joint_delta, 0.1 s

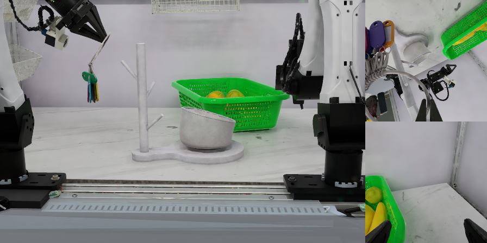R joints 7 100 25 72 22 2, 423 -317 154, 96 -27 -5, -27 -96 -1, 92. L joints -4 75 80 -75 41 -83, 248 174 267, 20 -67 -72, 89 -18 41, 4. Camera -806 -67 321, 97 6 -23, 6 -100 -1

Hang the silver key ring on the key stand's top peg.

L486498486519489479496
